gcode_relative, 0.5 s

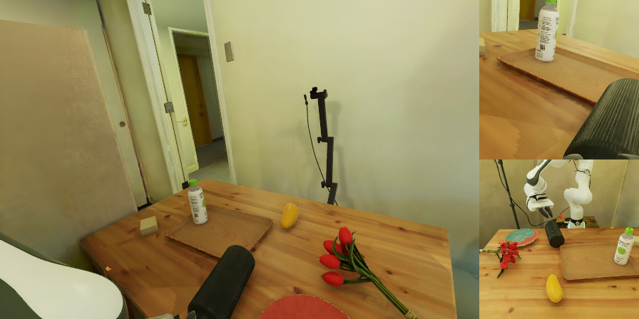R 231 -232 109, 73 51 -44, 62 -77 13, 27. Camera 79 -544 502, 75 60 -28, 59 -80 -13

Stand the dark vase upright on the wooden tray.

G91 G1 X-1.1 Y0.3 Z-24.5 A0.7 B-4.0 C2.6 S26.4
